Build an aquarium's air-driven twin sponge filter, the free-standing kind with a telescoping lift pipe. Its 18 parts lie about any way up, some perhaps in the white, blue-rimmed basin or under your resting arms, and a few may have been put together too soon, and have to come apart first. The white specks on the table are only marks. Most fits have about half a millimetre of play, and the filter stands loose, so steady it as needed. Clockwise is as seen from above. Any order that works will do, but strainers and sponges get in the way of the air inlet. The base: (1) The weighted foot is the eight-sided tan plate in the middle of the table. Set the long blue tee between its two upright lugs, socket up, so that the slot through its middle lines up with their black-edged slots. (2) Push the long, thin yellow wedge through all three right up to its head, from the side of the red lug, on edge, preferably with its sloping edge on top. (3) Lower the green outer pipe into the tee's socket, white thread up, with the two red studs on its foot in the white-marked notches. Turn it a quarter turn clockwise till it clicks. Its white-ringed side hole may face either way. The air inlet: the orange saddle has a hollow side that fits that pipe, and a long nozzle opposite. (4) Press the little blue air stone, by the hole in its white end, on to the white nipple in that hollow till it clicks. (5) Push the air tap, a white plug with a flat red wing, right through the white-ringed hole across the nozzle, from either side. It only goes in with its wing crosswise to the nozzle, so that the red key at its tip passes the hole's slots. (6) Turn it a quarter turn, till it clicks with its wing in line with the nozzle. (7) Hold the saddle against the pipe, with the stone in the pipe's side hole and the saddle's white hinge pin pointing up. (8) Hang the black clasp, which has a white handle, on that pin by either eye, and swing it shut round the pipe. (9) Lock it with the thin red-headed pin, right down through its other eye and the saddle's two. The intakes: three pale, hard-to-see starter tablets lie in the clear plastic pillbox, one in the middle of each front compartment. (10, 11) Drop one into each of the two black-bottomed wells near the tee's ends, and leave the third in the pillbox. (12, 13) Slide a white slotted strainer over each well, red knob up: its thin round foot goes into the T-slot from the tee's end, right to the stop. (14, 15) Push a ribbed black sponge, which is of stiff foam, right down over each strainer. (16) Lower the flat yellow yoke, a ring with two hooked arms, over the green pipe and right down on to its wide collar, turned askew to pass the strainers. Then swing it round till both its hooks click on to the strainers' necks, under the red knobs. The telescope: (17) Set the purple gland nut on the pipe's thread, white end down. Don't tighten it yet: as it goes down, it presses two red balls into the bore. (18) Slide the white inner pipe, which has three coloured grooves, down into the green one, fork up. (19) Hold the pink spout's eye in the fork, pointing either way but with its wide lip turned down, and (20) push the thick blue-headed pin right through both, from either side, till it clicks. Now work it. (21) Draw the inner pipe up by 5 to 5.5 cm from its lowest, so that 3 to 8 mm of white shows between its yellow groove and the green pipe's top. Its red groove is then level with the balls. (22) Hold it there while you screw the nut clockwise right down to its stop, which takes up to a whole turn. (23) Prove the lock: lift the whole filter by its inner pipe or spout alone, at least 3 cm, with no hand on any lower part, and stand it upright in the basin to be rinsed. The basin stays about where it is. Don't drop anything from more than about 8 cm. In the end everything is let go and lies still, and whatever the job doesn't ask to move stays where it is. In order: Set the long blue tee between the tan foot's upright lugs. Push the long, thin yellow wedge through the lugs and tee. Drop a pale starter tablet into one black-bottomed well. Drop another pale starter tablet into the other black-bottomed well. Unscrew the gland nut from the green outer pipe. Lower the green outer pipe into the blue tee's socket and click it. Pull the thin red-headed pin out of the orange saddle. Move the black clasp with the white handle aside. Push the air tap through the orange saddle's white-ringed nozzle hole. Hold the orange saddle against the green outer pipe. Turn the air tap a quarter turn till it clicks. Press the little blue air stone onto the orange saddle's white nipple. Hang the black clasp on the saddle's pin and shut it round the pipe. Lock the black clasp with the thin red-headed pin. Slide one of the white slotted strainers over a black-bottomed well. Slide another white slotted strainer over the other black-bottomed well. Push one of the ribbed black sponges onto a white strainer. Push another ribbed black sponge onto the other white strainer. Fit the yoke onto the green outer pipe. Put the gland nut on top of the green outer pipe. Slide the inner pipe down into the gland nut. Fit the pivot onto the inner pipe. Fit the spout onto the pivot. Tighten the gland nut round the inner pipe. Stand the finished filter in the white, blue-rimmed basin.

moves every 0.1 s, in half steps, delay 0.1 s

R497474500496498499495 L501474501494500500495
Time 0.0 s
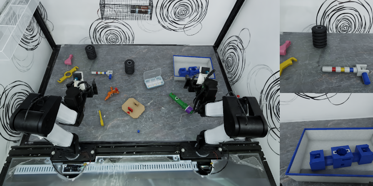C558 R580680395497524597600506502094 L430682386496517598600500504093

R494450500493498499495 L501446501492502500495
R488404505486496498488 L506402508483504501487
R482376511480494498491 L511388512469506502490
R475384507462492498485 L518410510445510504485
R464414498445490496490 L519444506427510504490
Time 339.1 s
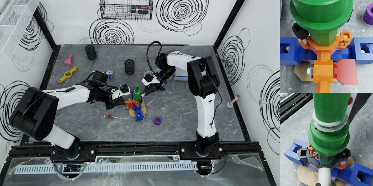C558 R508688367432553449441502581012 L485694359571569514520500402013

R500502503
hold
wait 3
R502502504
R503504505501502501490
R503506505
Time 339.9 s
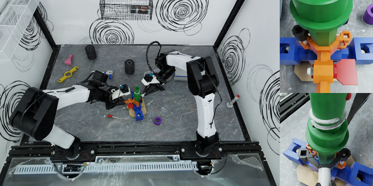C558 R508688367432553449441502581012 L485694359571569514520500402013

R504508504
R504510501
R504512498
R505514497
R507516495
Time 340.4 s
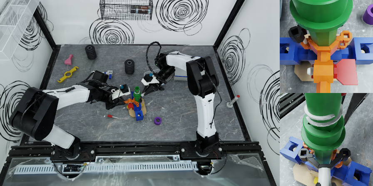C558 R508689368432554451441500581012 L485694359571569514520500402013

R507516495
R507518495
R507518495
R507516495
R507516495
R507516495
R507514495
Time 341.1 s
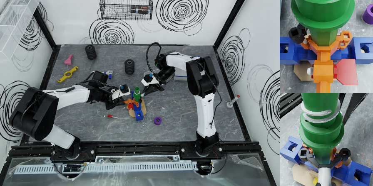C558 R508690368431553451442500581012 L484695358571569514520499402013

R507512495
R507512495
R505512497500500494490
R505510497501498493490
R507510498501498493490
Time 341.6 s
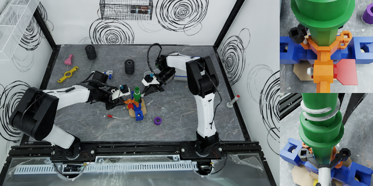C558 R508690368429551451443500582012 L484695358571569514520499402013

R507510498501498493490
R507508498501500493490
R507508498501498493490
R507508498501500493490
R506508500503498494490
R506508500503498494490
R506508500503498494490
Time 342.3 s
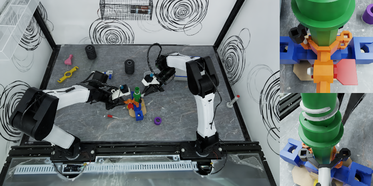C558 R508690368429551451443500582012 L484695358571569514520499402013

R506508500503498494490
R506508500503498494490
R506500500
R503492500503498497490
R503488497507498495490
R503486494511496494490
R503486494511496494490
R501486496510496495490
R500488497505498497490
R498488496
R498488496
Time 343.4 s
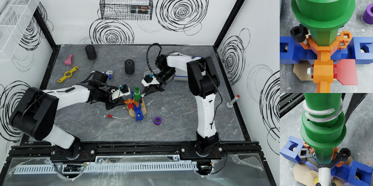C558 R508690368431554452443500582012 L484695358571569514520499402013

R498488496
R500488497
R496486499
R490474499498502511490
R489472501496502513490
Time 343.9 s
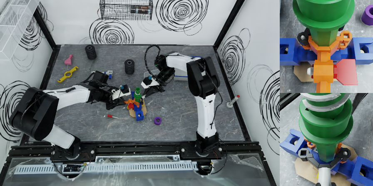C558 R509692367436560452440501580012 L485694358571569514519500402013

R489472501496502513490
R490472499496502513490
R490472499498502511490
R492472500498504511490
R496474502498504511490
R500478503499504510490
R500486503502504507490
R499490501502504507490
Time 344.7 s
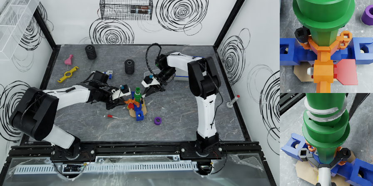C558 R509689367434557452441500581012 L485694358571569514519500402013

R499494501502502504490
hold
R496500502
R496500502
R496500502
R496500502
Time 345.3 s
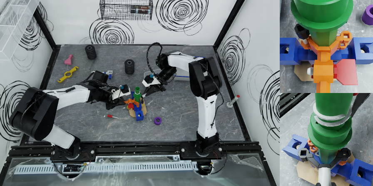C558 R510688367433557452442500581012 L485694358571569514520500402013

R496500502
R497500503
hold
hold
hold
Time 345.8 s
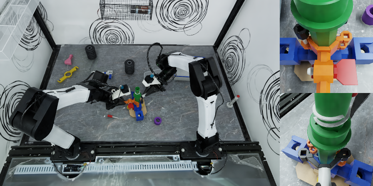C558 R509688367432556452442499582012 L485694358571569514520500402013

hold
R497502500
R497504497
R497506497
R499506499
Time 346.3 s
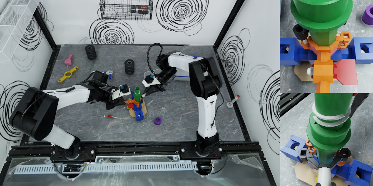C558 R509689367432556453442498582012 L485694359571569514520500402013

R500508500
R500508500
R500508500
R500510500
R500510500
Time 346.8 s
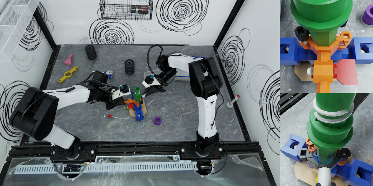C558 R509690367432556453442498582012 L485694359571569514520500402013

R500512500
R499510499
R500510500
R501510499
R500508497
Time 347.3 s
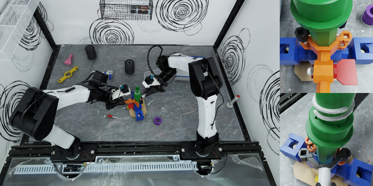C558 R509690367431556454442497582012 L485694359571569514520500402013

R501510499
R501508499
R501508499
R501508499
R501508499
R500508500
R501508499
R501506499
R500506500
R500506500
R500506500
R500506500
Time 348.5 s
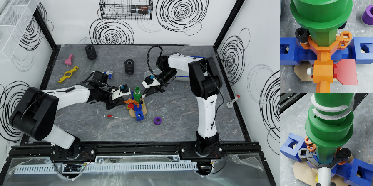C558 R509690367431556454443498582012 L485694359571569514520500402013

hold
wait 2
R500504500
R500508500
R500514500
R499516501
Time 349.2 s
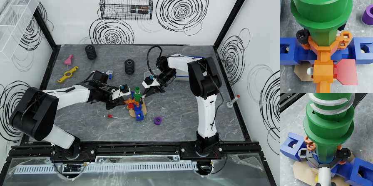C558 R509692367432556453443499582012 L485694359571569514520500402013

R499514501
R499510501
R500504500
hold
hold
hold
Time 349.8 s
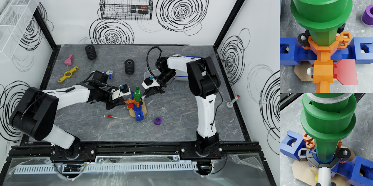C558 R509693367432556453443499582012 L485694359571569514520500402013

R500500497500504500490
R498500496500510500490
R500498494500520500490
R501496493504526498490
R501496493503528497490
